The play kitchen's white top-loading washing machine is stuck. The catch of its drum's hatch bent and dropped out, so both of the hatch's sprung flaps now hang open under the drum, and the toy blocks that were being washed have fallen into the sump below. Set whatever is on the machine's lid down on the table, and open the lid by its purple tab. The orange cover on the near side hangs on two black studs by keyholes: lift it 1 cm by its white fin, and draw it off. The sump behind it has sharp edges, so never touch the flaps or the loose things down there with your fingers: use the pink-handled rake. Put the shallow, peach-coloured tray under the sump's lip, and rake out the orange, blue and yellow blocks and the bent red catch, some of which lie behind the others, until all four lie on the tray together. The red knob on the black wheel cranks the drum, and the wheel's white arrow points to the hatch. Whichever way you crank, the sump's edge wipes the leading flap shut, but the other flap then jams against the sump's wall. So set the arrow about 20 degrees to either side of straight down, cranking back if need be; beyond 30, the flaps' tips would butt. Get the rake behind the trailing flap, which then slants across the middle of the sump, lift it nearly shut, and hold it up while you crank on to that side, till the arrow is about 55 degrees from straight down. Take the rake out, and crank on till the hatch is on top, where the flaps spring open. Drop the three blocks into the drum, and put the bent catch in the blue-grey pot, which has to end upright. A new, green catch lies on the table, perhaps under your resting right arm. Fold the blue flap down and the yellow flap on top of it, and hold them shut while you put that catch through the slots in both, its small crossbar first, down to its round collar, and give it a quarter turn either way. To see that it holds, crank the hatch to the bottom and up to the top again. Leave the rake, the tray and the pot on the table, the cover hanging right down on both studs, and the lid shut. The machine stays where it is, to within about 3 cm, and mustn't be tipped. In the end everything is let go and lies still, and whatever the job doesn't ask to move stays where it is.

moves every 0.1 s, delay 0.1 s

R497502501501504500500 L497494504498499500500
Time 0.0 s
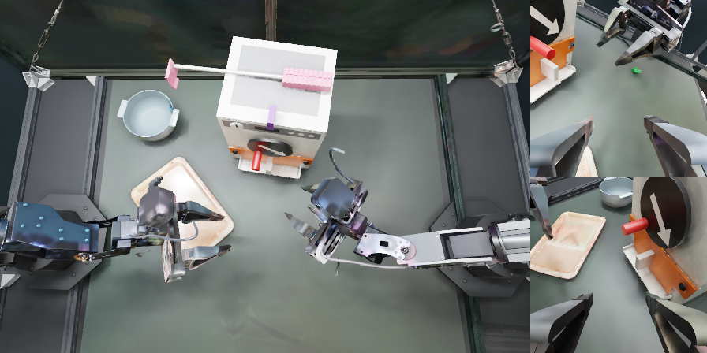C577 R513650274435562543443496418056 L482648258588547508473535590055

R494503502502509499500 L494488508496498500500
R488504505505519499492 L488472520492494499500
R481504505507526500492 L484459528490491499500
R478506509510534501489 L479450537488488501494
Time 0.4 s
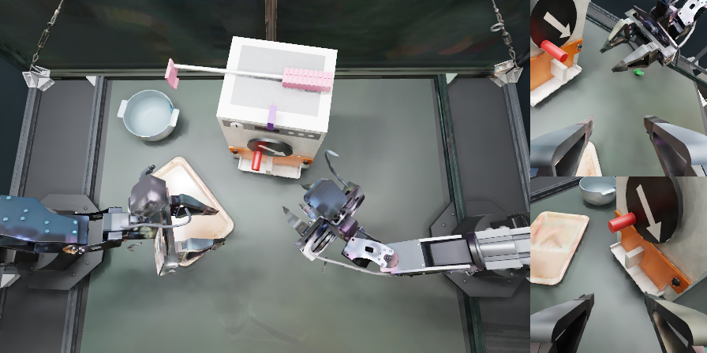C577 R511654277448562559426502432049 L477642264586550509468541585055

R477508513511539502493 L479442541487487502494
R479509517512542504491 L479443545487486506494
R480509518512543505494 L479445546488486509500
R483508518510540506493 L481450546487486513495
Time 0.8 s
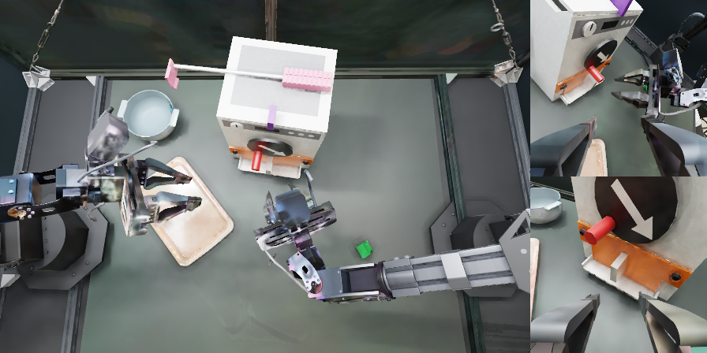C577 R505660283484551585403508477038 L469625279580559515450550571047

R486506519508537508500 L482453545486486516500
R490502516506528508500 L485461545484487520495
R492498511504519507500 L487466546483487523500
R493494504502510505500 L489472545482488525500
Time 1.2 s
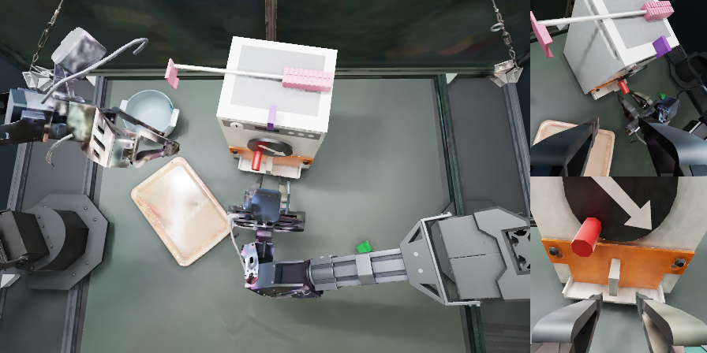C577 R502665289515543589401504514034 L463612296560579514427546551041

R494492500501504504500 L490477545481488526500
R495490498501501504500 L493482545480489527494
R495490498501500504500 L495485545479489528494
R495491498500500504500 L497490540481491527495
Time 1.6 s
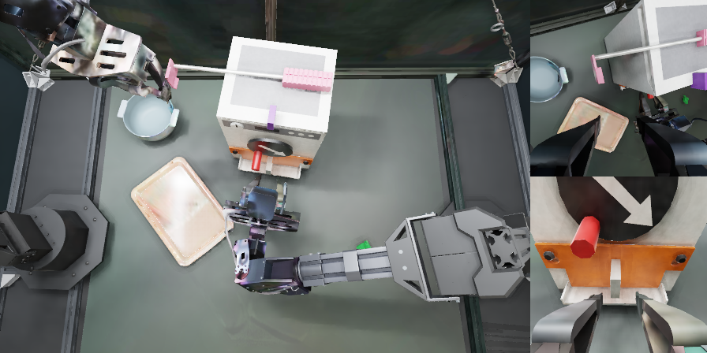C577 R501665289518543589402503518034 L460608312527596497408527529035

R495490498500500503500 L498493537483492524500
R495490498500500503500 L499494526488494517500
R495490498500500503500 L499494518493495512500
R496490498501499503500 L500491509497497505500
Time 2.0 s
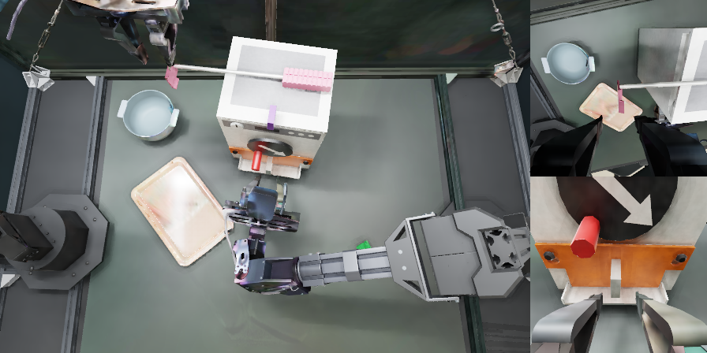C577 R501665289518543589402503518034 L459609323503598481402506518034

R496490498501499503500 L500491502
R496489498500499503500 L500491500
R496491498 L500491499
R497490499 L500491499
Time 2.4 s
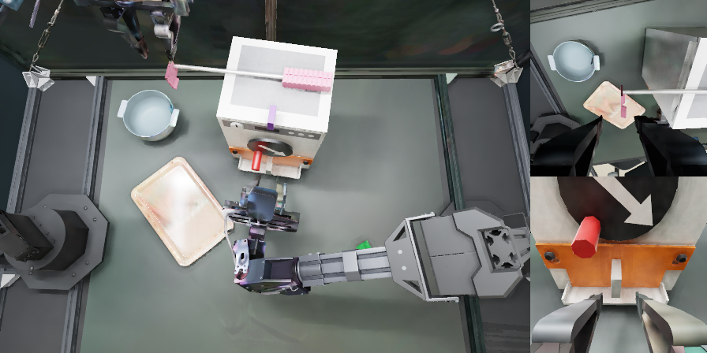C577 R501665289517543589402503518034 L459609324500598479402504518034

R496490498 L500491499
R497490498 L500492499
R497490498 L500491499
R497490498 L500491499
R496490498 L500491499
R496490498501500503500 L500491499
R497490498 L500492499
R497490499 L500491499
R496491498500499503500 L499491498
R496491499500500503500 L500491498
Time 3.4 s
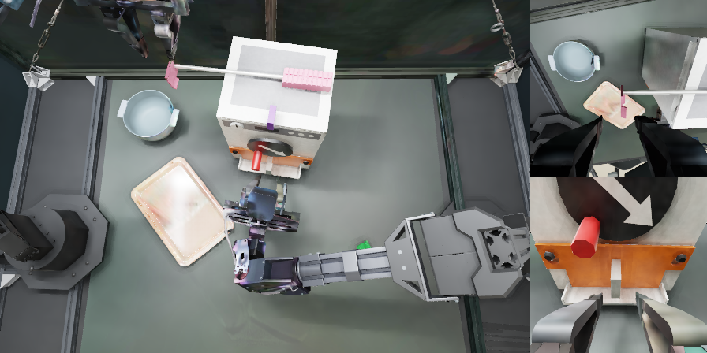C577 R501665289518543589402503518034 L459609324500598479402504518034

R496491498 L500492498
R496490498 L500491499
R496491499500500503500 L500491498
R496491501 L500491499
R497492503 L500491499
R498494507 L499492499
R498494510 L499492499
R499494510 L500492499
R499494509 L500491498
R499494507 L500491498
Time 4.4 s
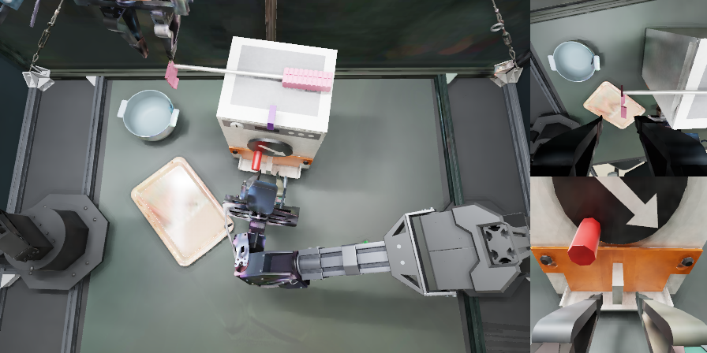C577 R501666293518543588402502518034 L459609324500598479402504518034

R499494508 L500492498
R500493508 L500492498
R500493507 L500491498
R499493506 L500492498
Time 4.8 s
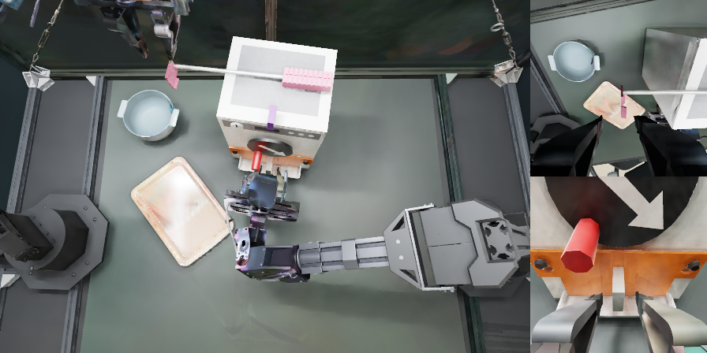C577 R502667295518543588402503518034 L459609324500598479402504518034

R499492504501499503466 L500491498
R499491502501500503466 L500492499
R498490501501500502481 L500491498
R498490501500500502490 L500491498
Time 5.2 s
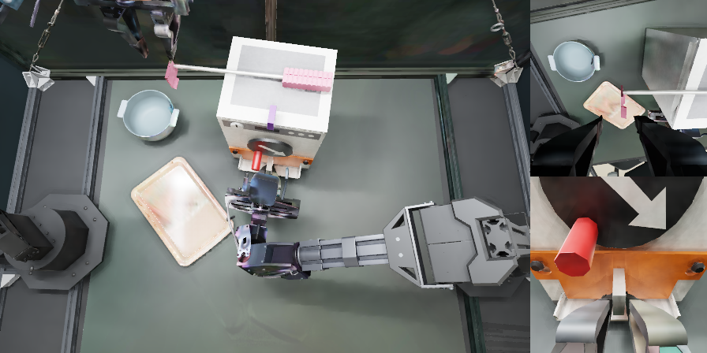C577 R502668296517543589402502518011 L459609324500598479402504518034

R498489500500500502490 L500492498
R498489500500500502490 L500491498
R498490500 L500491498
R498490500 L500491498
R498490500 L500491498
R498490500 L500491498
R499491501 L500491498
R498493500 L500492498
R498495500 L500491498
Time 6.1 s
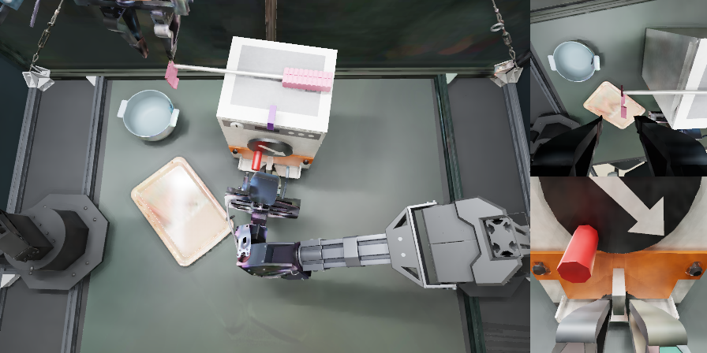C577 R501666296517543589402502518011 L459609324500598479402504518034

R498496500 L500491498
R499496501 L500491498
R499495501 L500491498
R498496500 L500491498
R499496500 L500491498
R499496500 L500491498
R499496500 L500492498
R498496500 L500491498
R499496501 L500491498
R499496500 L500491498
R499497500 L500491498
R499497501 L500492498
R498498500 L500492499
R499498500 L500493498
R498497500 L499493499
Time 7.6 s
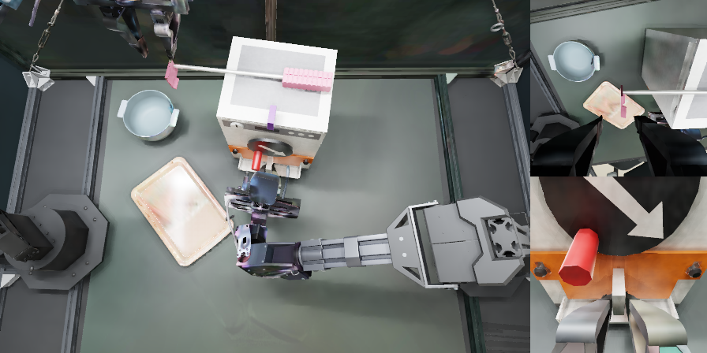C577 R501666296517543589402501518011 L459608324501598480402504517034

R499497501 L500494499
R499498500 L500494498
R499498501 L500494498
R499497500 L500494498
R499498500 L499494498
R498497500 L500494498
R498498500 L500494499
R499497501 L500494498
R499498500 L500494498
R499498501 L500494498
R498498500 L500494498
R499497501501500502490 L500494498
R500498501 L500494498
R499498501 L500494498
R500498502 L500494498
R500498502 L500494499
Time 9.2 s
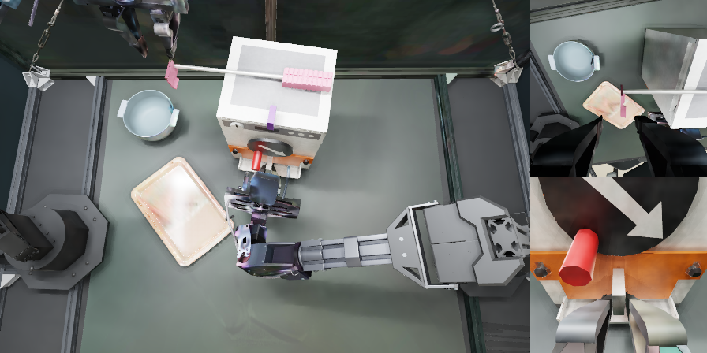C577 R501666296517543589402501518011 L459608324501598480402504517034

R500498502 L500496499
R500498502 L499496499
R500498501 L499496499
R500498502 L499496499
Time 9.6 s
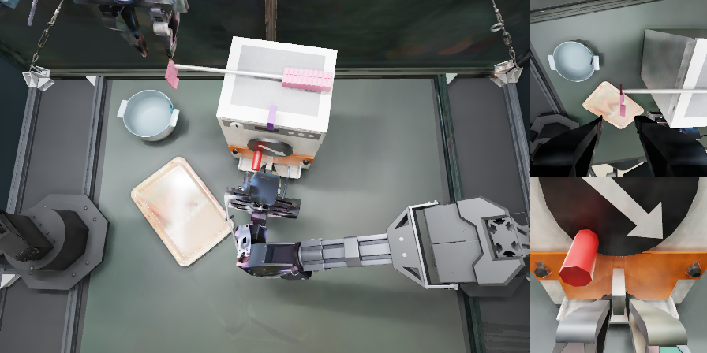C577 R501666296517543589402500518011 L459608324501598480402505517034

R500498502 L499497499
R500498502 L499497499
L499497499
L499497499
L499497499
L500497499
L499497499
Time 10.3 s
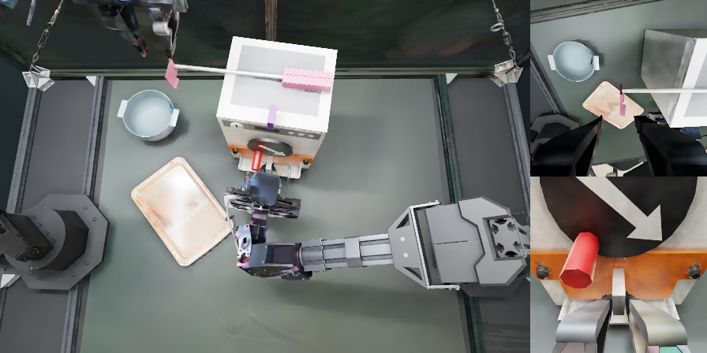C577 R501665296516543589402500518011 L459607324501598480402505517034

L499497499
L499497499
L500497499
L499498499
L499497499
R500501500 L499497499
R500502499499500500490 L500497499
L500498499
L499498499
R500502499 L500498499
R500502499 L499498499
R501502499 L499498499
R500502499 L500497499
R500502499 L499497499
R501502499 L499498499
R500502499 L500498499
R500502499 L500497499
R500502499 L499498499
R500502499 L499498499
L500498499
hold
L500498499
L499498499
R500501499 L500498499
L500497499
L499498499
L500498499
L499498500
L499498499
L500498499
L499498499
L499498499
L500498499
L499498499
L499498499
hold
L500497499
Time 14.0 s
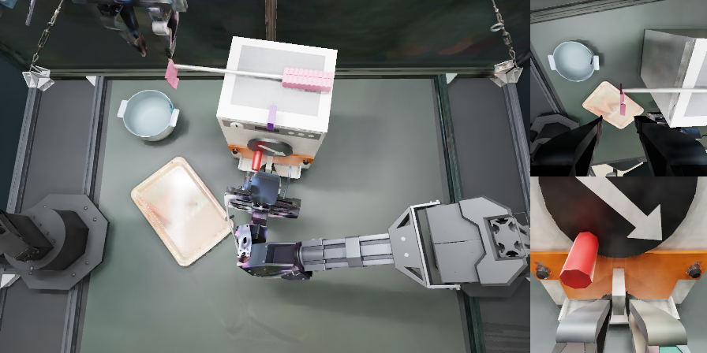C577 R501665296516543589402499518011 L459607324501598480402505517034

L500498499
L499498499
R499500499 L500498499
R499500497500499500490 L500498499
R498500494 L499498499
R497500492500498500490 L500498499
R497500490
R496500487500497500490 L500498499
R496500486500497500490 L499498499
R496500485500497500490 L499498499
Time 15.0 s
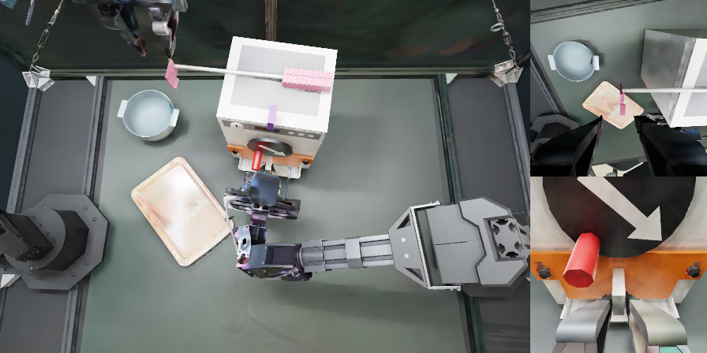C577 R501665295516543589402499518011 L459607324501598480402505517034

R495500484500497500490 L499498499
R495500483 L500498499
R495500481500497500490 L500498499
R495500480500497500490
R495499479500496500490 L500498499
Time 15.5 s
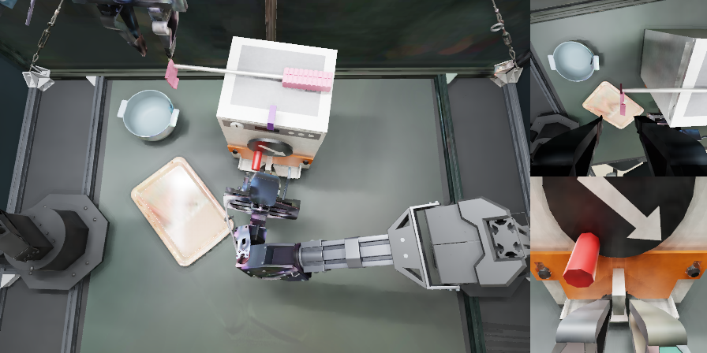C577 R501665295517543589402499519011 L459607324501598480402505517034

R495500478500496500490 L499498499
R494500478500496500490 L499498499
R495500477500496500490 L500498499
R495500477500496500490 L500498499
R494500477500496500490
R494500477500496500490
R495500477500496500490
R494500477499496500490
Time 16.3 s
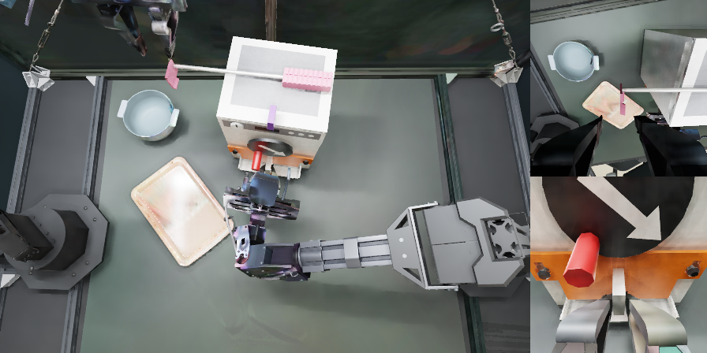C577 R501665295517543588402499520011 L459607324502598480402505517034

R494500477499495500490
R494500478500495500490
R494500478500495500490
R494500478500495500490
R494500478500495500490
R494500478500495500490
R494500478500495500490
R494500478500495500490
R495500478500495500490
R495500478500496500490
R495500478500496500490
R500500500500500500490
hold
hold
R499499498
hold
R500500499
R500500501
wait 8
R501500500
R501501499
R502501499499501500490
R502502498
R502502498
hold
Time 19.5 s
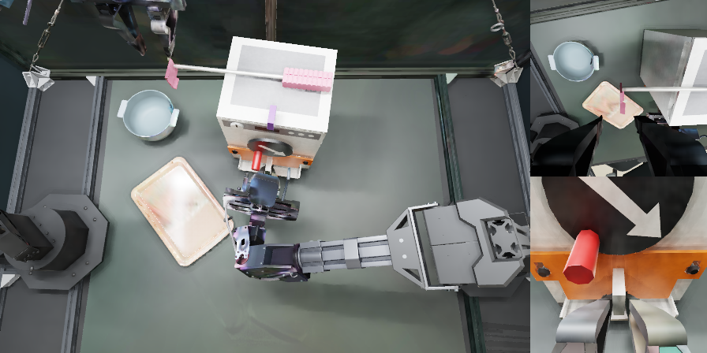C577 R501665294517544588402500519011 L459607324502598481402505517034

R502501502
R502501502
R502501502
R501500502
R502501502
R501500502
R501500502
R501500502
R502500502
R501500502
R502500502
R501500502
R501500502
R501500502
R502500502
R500500501
R501500500
R499500497500499500490
R498499493
R497499490500498500490
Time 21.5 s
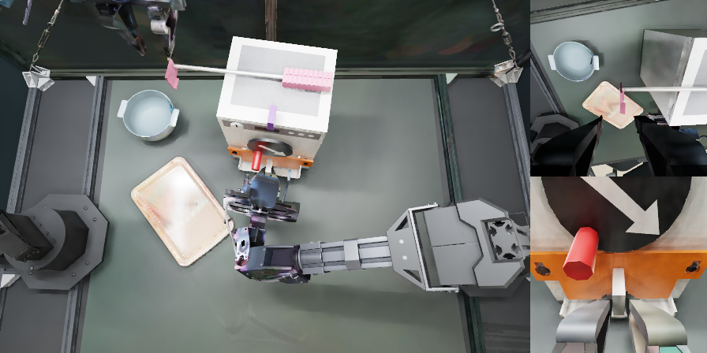C577 R501665294517544588402499519011 L459607324502598481402505517034

R497499489500497500490
R497500492
R498500494
R499500495
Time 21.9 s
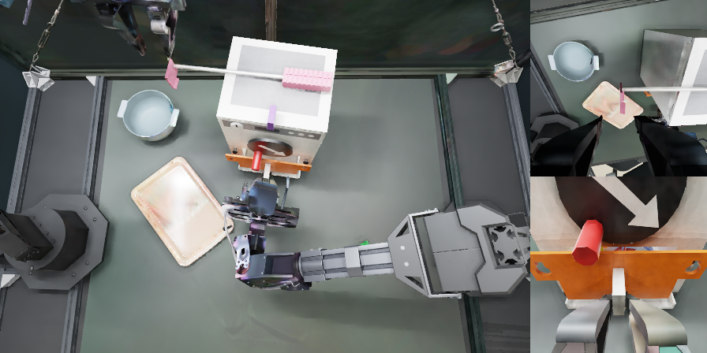C577 R500665291515545588401499517011 L459607324502598481402505517034

R499500495
R499500495
R499500494
R499500494
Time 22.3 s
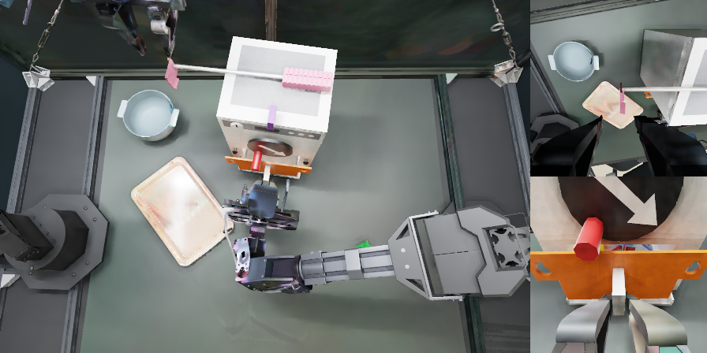C577 R500665289515544588401500517011 L459607324502598481402505517034

R498500495
R498501495
R498501496
R499501497
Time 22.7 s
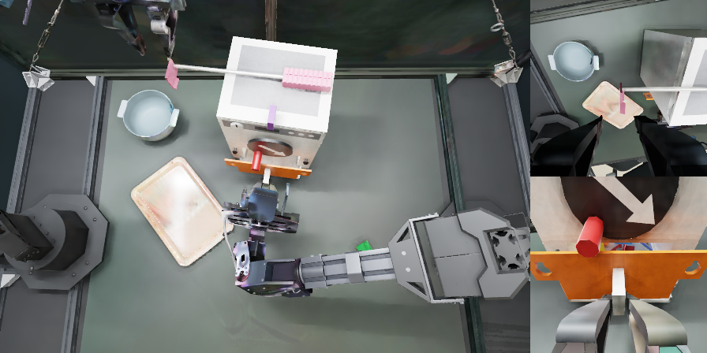C577 R500665288514545588401499516011 L459607324502598481402505517034

R499502497
R499503499
R499503499
R499503499
R499502499
R499502499
hold
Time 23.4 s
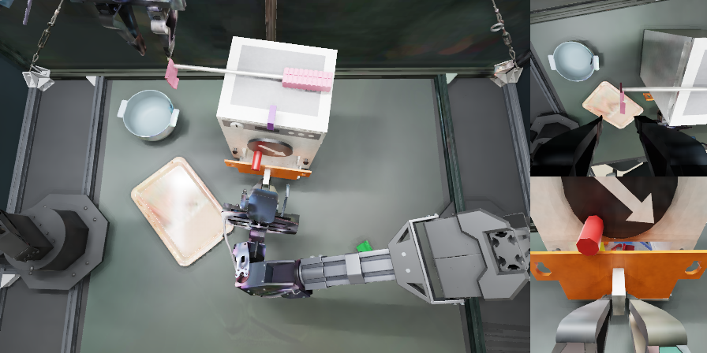C577 R500665288515545588401499517011 L459607324502598481402505517034

R499501499
hold
hold
hold
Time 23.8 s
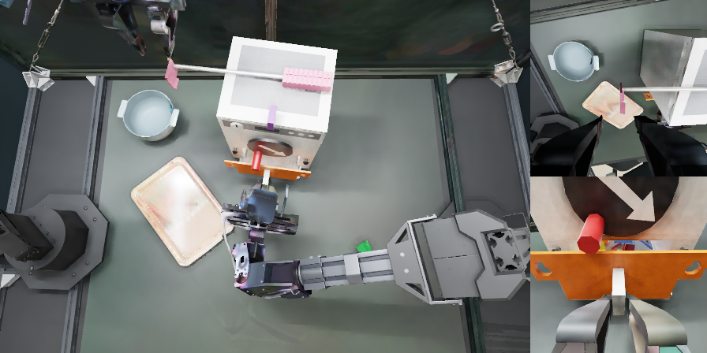C577 R499665288515544588401499517011 L459606324502598481402505517034

R500499494 L500503500
R500498488 L501506499
R503493478499498497490 L502513497
R507490471498496494490 L503517496
R519484472495492486490 L504520496
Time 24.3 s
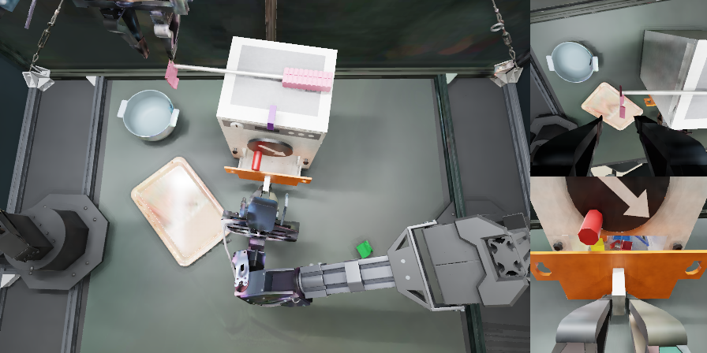C577 R500664281515545588401503515011 L459610324502598481401505516034

R531477475492488480490 L503520495
R543474484489484473490 L502518494
R551474490487482469490 L501517495
R556477496485480468490 L501515496
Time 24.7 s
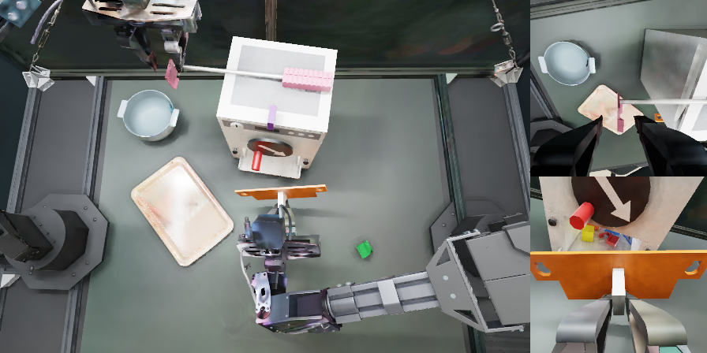C577 R513656274514551585407535494011 L460617322502598480401506516034

R558480499484479468490 L501513496
R558485502482478469490 L500510496
R559489505482478470490 L500508497
R559493509481479472490 L500504497500502500466
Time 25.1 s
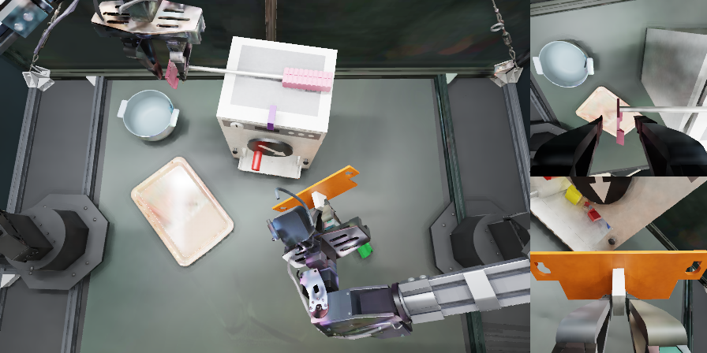C577 R533648273513563576434563459011 L461621321502598480401506516034

R559497514480480473490 L500502498500502500466
R558502521478483474490 L500501498500501500481
R557506526477485476490 L500500498
R556513530476489478490 L500500498
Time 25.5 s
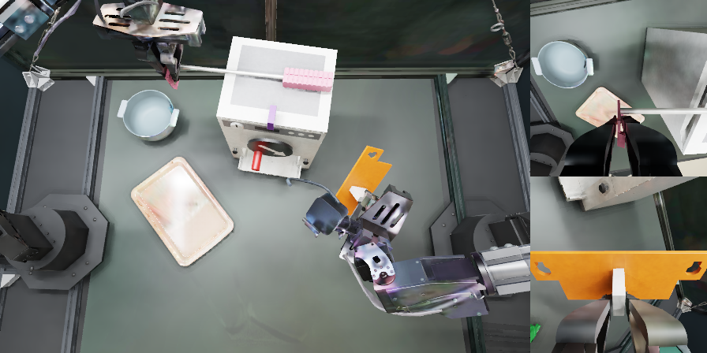C577 R553646279518577561471564429011 L461621321502598480401506516002

R555516532476492479490
R552522536474497481490
R550525538473500483490
R548530543471503486490
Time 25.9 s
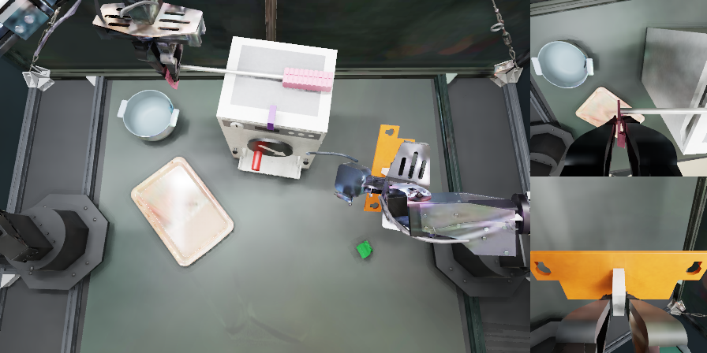C577 R570650292532587538492543410011 L461621321502598480401506516002

R545533545470505489490
R539537543472507493490
R531537540476507496490
R519536528483505499490
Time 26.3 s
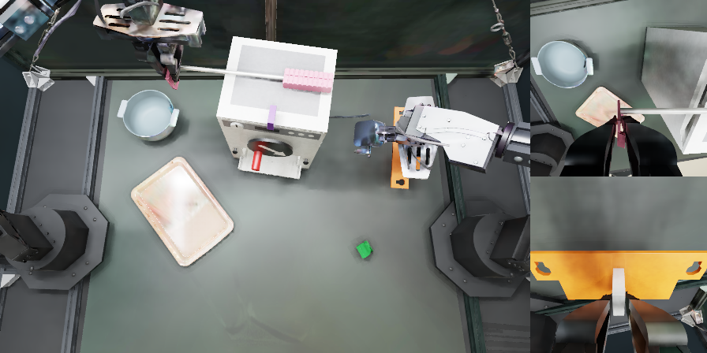C577 R584661308543590507491511401011 L461621321502598480402506516002

R512535519489504500490
R504531509494502501490
R502529503497502501490
R501522500
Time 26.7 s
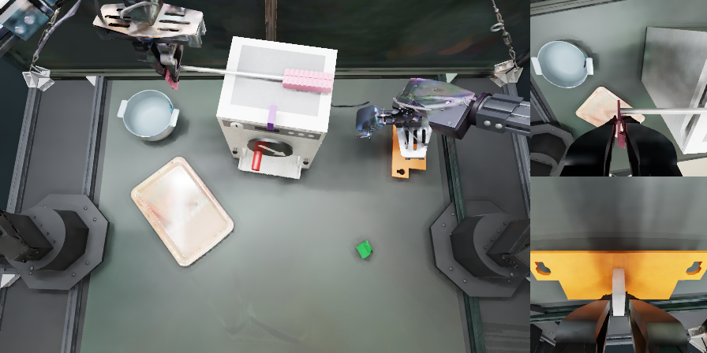C577 R586671313543590498489503401011 L461621321502598480402506517002

R503518498
R505512497
R506509496
R506507496
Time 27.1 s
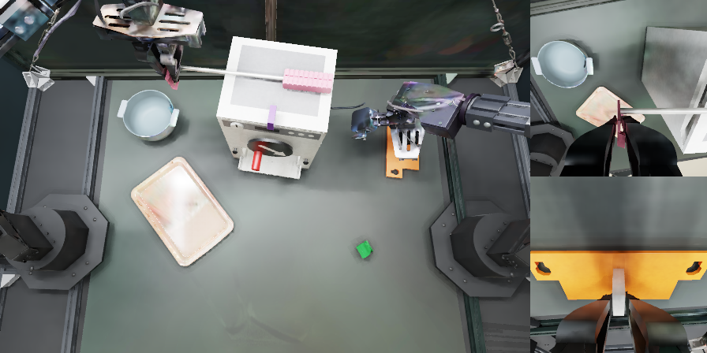C577 R585674313542591499489503401011 L461621321502598480402506517002

R506507495
R505504497
R504504497
R504504497
R504504497
R504504497
R504504497
R504504497
R504504497
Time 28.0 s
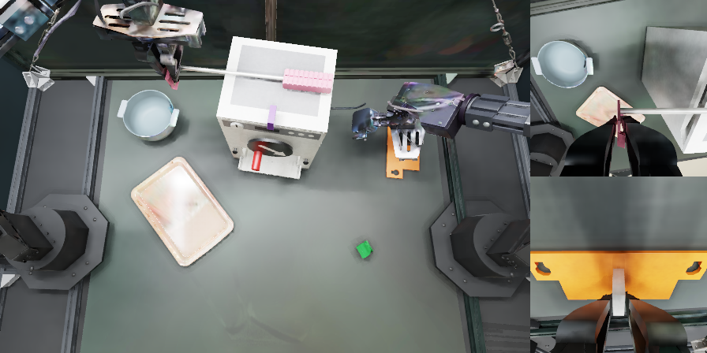C577 R586674313542591497488503401011 L461621321502598480402506517002

R503502498
R502502498
R502502498
R502502498
R503502498
R502502498
R502502499
R502502498
R502502498
R502502498
R502502498499500499520 L500497500
R502502499499500500520 L500495500
R500498499499500500515 L500487500501500499498
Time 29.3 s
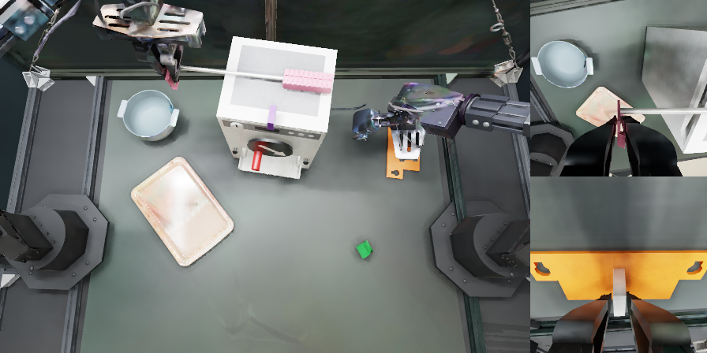C577 R587675312543590497488502401027 L460621321502598480402505517002

R497494500 L501479501
R493486501 L502472502
R489479503 L502469502503500499498
R484473504 L502472502
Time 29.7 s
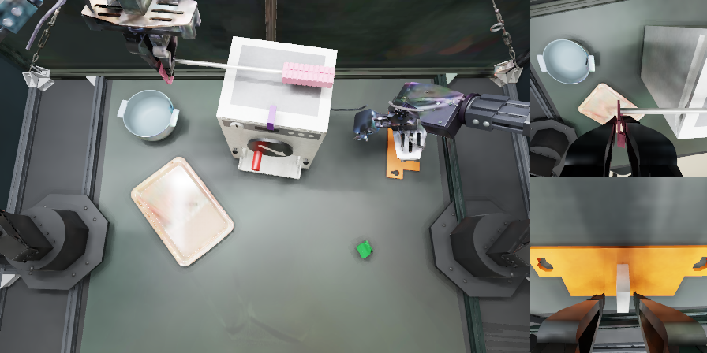C577 R587673312544590494487501401029 L460613321503598482402506517002

R483471504 L502475501
R484477504 L502484502501499500498
R487481504 L503490503
R490488503 L503497503
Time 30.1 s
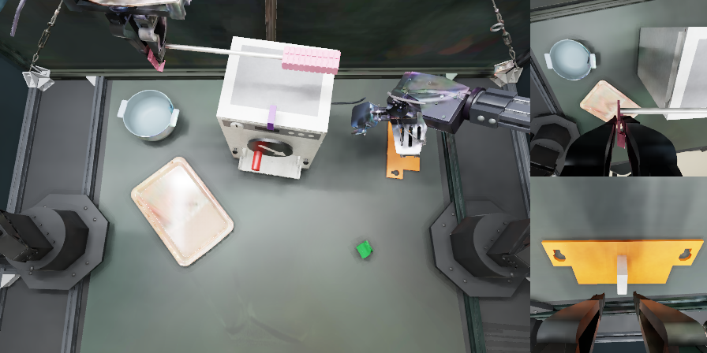C577 R584666312544589494487501401029 L460605320504599484402507518002

R492491503 L503501503
R493494503 L503503503
R493494503 L503504503
R493494503 L503504503
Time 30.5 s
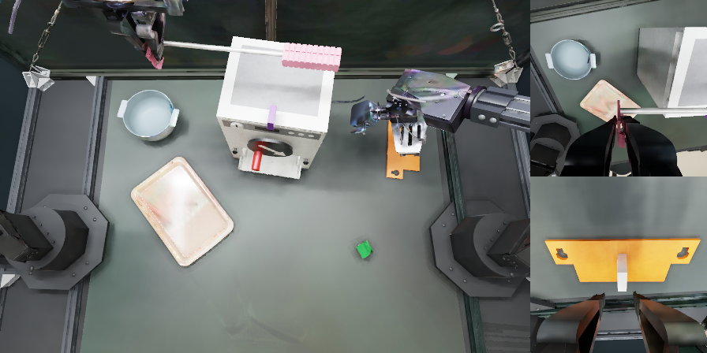C577 R584666312544589494487500401029 L460604320504599484402507517002

R493494503 L502502502
R493494503 L502501502
R493494503 L502502502
R495496502 L502502502
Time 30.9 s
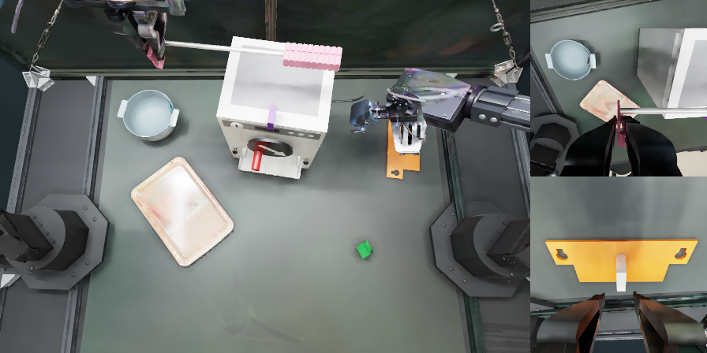C577 R583665313544590495487501401029 L460604321504599484402507517002

R496496502 L502502501
R496496501 L502502502
R496496502 L502502502
R496497502 L502502502
R496497502 L502503502
R496497502 L502503502
R496497501 L502502502
R496497502 L502503502
R497497501 L502503502
R497497501 L501502502
R497497501 L501502502
R497498501 L501503502
R498498501 L501502501
R498498501 L501502501
R497498501 L501503502
R497498501 L501502501
R498498501 L502502501
R498498501 L501502501
R497498501 L502503502
R497498501 L501502499500503500498
R497498501 L501501497501506500498
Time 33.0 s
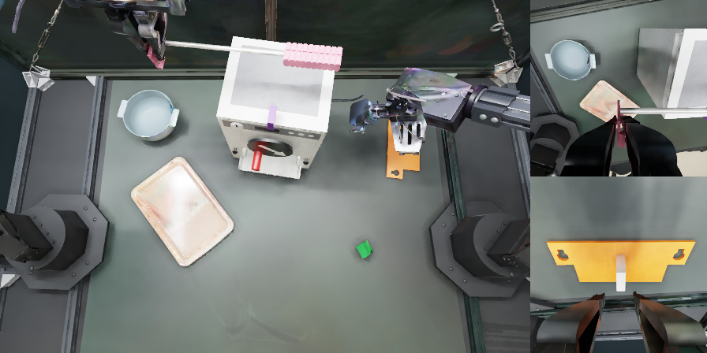C577 R582665313543590495487501401029 L460604321504599484402507518002

R497498501 L499500492503513500498
R497498501 L498499487504518499498
R499498501 L496496482506523499498
L495495480507526498498
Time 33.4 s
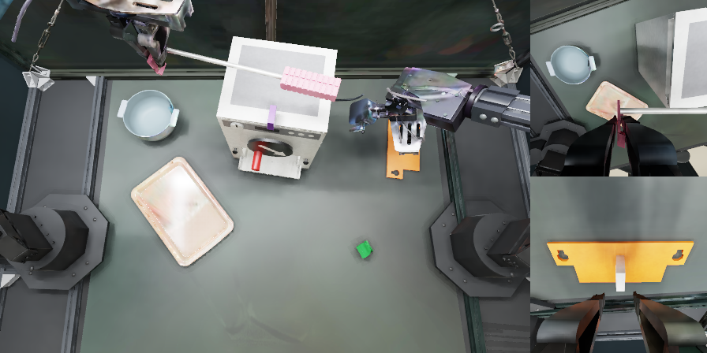C577 R582665313543590496487501401029 L460605317501599487408506538002

R499498501 L496496478507527498498
L497497478507527497498
R498498500 L502501473508525494498
L507506468509524490498
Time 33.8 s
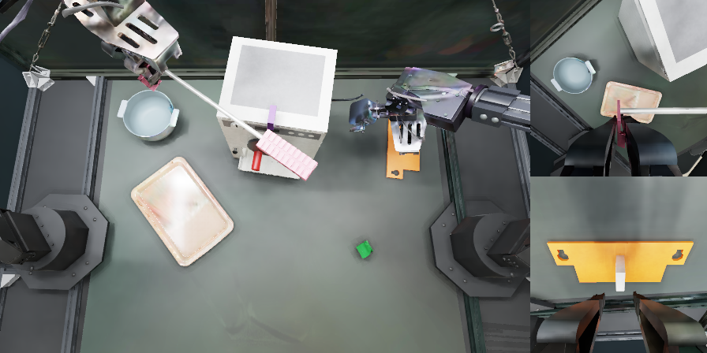C577 R582664313543590496488501401029 L459604309502600495426504567002

L517512461510522484498
L523518457509521480498
L529523456509519477498
L533526456508519476498
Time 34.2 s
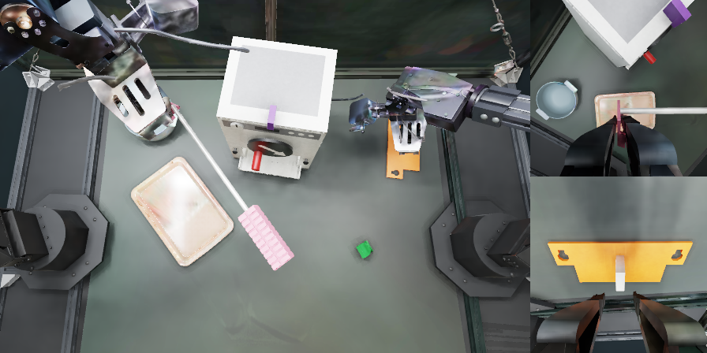C577 R582664313543590496488501401029 L466609294524597505447509585002

L538530457507518475498
L543534458507516474498
L548538462507514475498
L552540464507512475498
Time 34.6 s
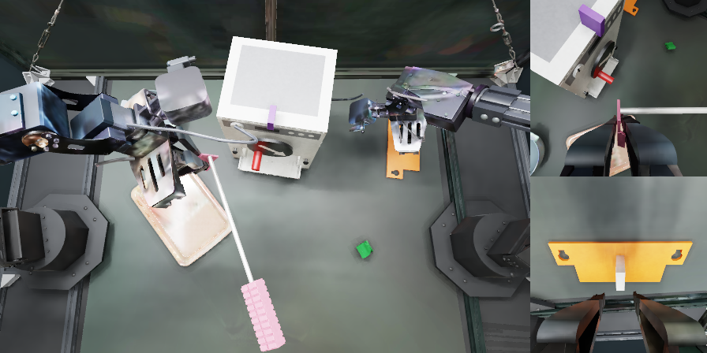C577 R582664313543590496488501401029 L481620279554584505471513595002

L556543471507509477498
L559548476507507479498
L561551483508505481498
L562553488508502481498
